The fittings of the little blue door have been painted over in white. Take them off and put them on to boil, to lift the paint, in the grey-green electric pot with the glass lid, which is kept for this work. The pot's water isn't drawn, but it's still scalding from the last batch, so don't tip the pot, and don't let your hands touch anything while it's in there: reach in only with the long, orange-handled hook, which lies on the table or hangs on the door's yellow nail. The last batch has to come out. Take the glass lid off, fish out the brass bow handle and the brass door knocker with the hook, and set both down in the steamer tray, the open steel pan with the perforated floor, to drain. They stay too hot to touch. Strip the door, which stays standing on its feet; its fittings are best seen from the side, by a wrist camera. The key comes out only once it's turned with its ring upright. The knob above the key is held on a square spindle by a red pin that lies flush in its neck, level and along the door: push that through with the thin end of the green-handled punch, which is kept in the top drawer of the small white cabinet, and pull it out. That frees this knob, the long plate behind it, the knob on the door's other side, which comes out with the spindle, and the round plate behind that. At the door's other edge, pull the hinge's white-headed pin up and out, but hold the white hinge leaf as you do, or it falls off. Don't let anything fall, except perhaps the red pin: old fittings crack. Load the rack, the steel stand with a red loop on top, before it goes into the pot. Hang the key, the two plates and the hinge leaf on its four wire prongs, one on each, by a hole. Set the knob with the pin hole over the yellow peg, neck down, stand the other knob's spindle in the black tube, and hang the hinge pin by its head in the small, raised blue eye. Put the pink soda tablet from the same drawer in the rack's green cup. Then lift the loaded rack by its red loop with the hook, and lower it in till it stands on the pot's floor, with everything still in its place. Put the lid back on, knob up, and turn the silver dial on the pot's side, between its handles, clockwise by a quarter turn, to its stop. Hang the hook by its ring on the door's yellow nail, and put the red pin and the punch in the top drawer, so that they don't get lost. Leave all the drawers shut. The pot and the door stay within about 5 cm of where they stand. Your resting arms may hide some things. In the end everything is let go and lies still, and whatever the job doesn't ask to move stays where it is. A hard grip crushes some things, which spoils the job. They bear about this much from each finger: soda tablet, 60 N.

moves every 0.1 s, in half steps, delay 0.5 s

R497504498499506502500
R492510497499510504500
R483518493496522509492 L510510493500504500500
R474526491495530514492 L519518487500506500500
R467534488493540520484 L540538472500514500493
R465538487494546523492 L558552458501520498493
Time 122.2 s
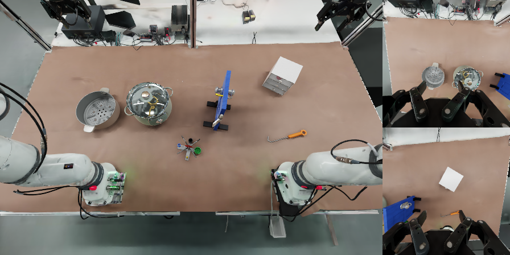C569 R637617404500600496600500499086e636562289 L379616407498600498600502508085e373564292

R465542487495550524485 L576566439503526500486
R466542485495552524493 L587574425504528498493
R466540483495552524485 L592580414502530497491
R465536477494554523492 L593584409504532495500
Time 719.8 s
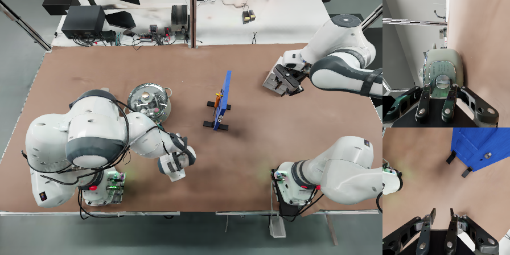C569 R607666364500600500448500585040e666565264 L447713343463510592503599490041e434594290

L505506504471520540490
L505508504471520540490
L503508502471518540490
L503508502471516540490
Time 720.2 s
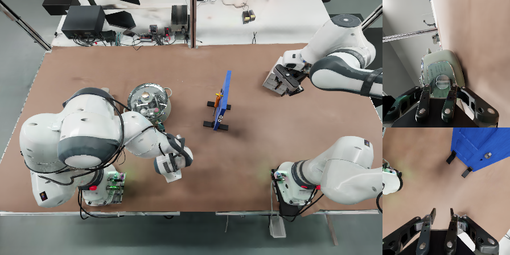C569 R607666364500600500448500585040e666565264 L447713343468514594481596479041e432591289

L503508502470514542490
L503508502471512543490
L502510504471510543490
L500510503473508544490
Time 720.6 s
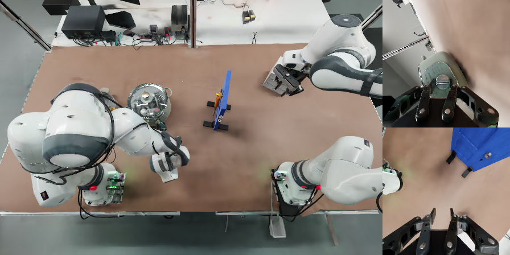C569 R607666364500600500448500585040e666565264 L447713343472521594459586469041e428586289

L500510503473506547490
L500510503473504547490
L499510504473502547490
L498510503473500547490
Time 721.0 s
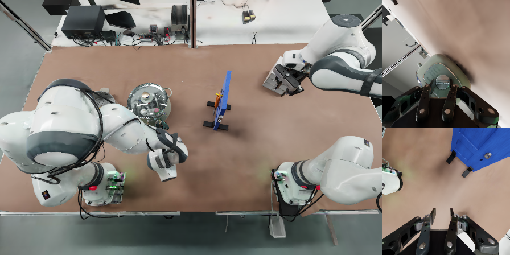C569 R607666364500600500448500585040e666565264 L447713343473529592440570461041e423582289

L498510503475498548490
L498510503475498548490
L496510505477498545490
L496510505480498542490
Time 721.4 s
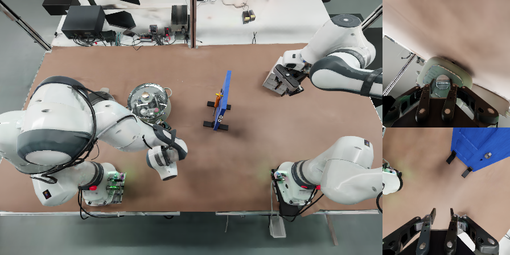C569 R607666364500600500448500585040e666565264 L447713342471533590423548458041e421580290

L496510505483496534490
L496510505487496528490
L496510505492494519490
L496510505496494512490
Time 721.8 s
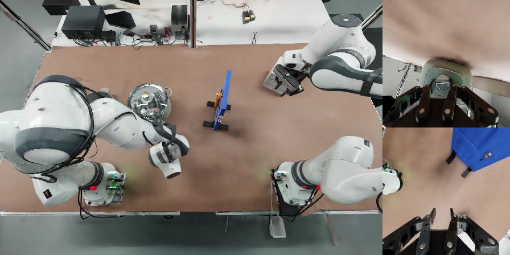C569 R607666364500600500448500585040e666565264 L447713342466537586413523456041e420580290

L496510505499492509490
L496510505499492509490
L496510505500492507490
L496510505500492507490
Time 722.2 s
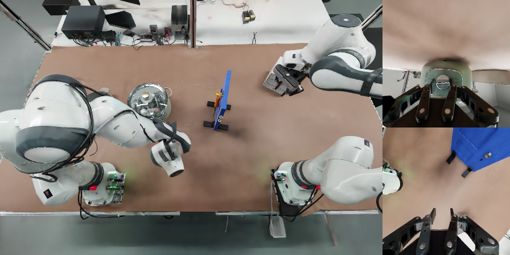C569 R607666364500600500448500585040e666565264 L447713342462538584410506457041e420580291

L496510505500492507490
L496510505500492507490
L496510505500492507514
L496510505500492507513
L496510505500492507513
L496510505500492507509
L499508502499492504500
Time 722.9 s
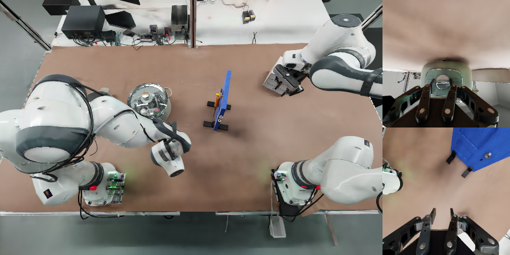C569 R607666364500600500448500585040e666565264 L447713342462538584410505457040e420580291

L501506498499494502500
L504502495
L504498495
L502496494
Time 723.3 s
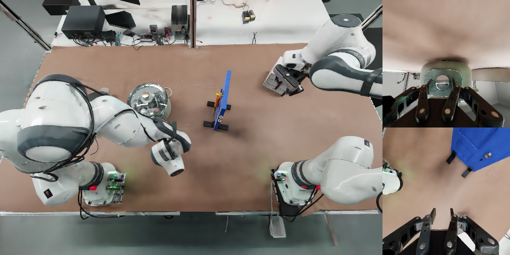C569 R607666364500600500448500585040e666565264 L447713343461538584410503457054e420580291

L502496494
L502496494
L507492483
L513488472
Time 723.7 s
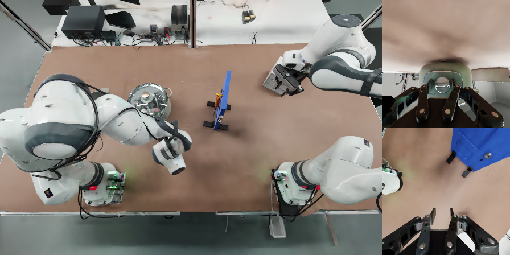C569 R607666364500600500448500585040e666565264 L446715343459538583410501455054e421582293

L524478456
L530472445
L527474453
L526472457
L521474464
L519474467
L517474470
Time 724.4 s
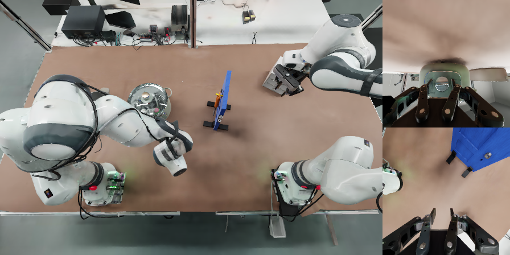C569 R607666364500600500448500585040e666565264 L447714340458539582411501454054e422582292

L514476473
L513476475
L512476477
L512476477
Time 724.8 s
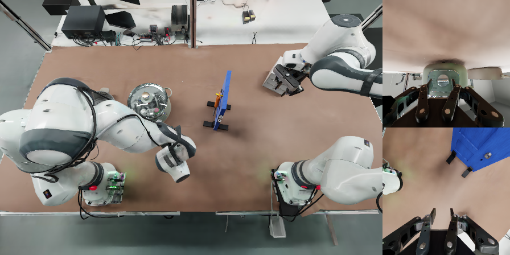C569 R607666364500600500448500585040e666565264 L451712334458539582411501454054e423581290

L512474477
L510476480
L508478486
L504480491
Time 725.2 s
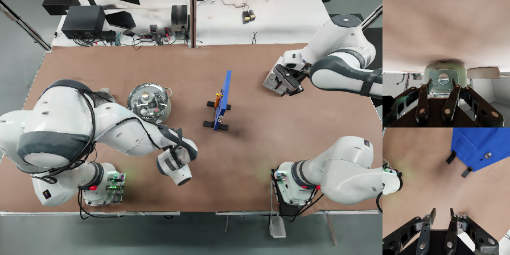C569 R607666364500600500448500585040e666565264 L453711331458539582411501454054e423581288

L503480492
L504482495
L504484495
L502486494
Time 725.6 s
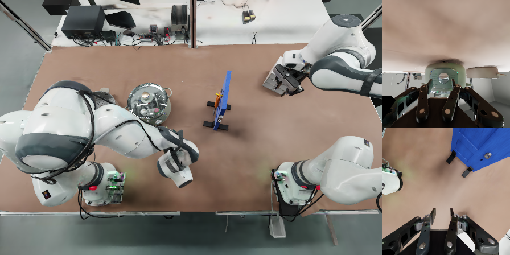C569 R607666364500600500448500585040e666565264 L454710329458538582411501454054e423581288

L501488496
L501488496
L501488496
L501488496
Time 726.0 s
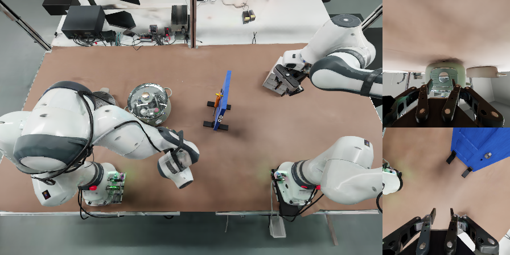C569 R607666364500600500448500585040e666565264 L454709328458538582411501454054e423581287

L501488496
L502488497
L501490498
L500494500
hold
L496500502
L496500502
L496500502
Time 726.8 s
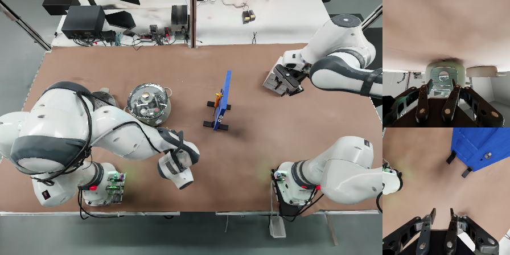C569 R607666364500600500448500585040e666565264 L454708328458538582411501454054e423580286

hold
hold
hold
hold
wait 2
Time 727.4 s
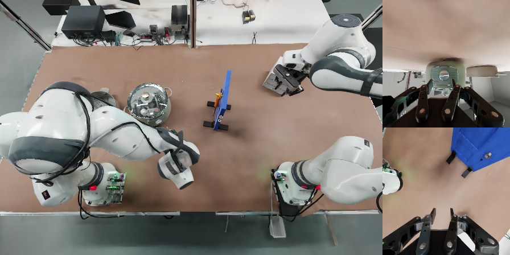C569 R607666364500600500448500585040e666565264 L454708328458538582411502454054e423580286

hold
hold
hold
hold
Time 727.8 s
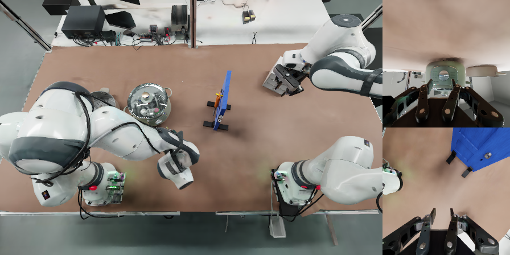C569 R607666364500600500448500585040e666565264 L454708328458538582411501454054e423580286

hold
hold
hold
hold
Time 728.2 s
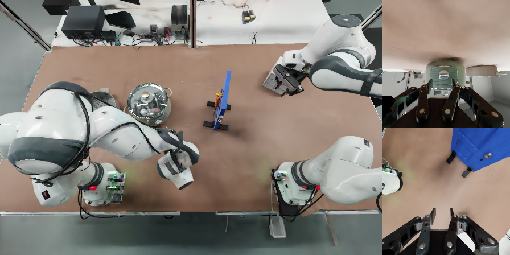C569 R607666364500600500448500585040e666565264 L454707328458538583411501454054e423580286

hold
hold
hold
hold
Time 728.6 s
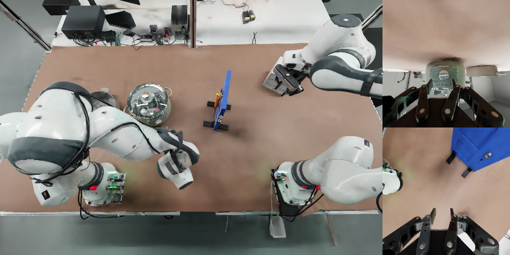C569 R607666364500600500448500585040e666565264 L454707328458537583411501454054e423580286

done
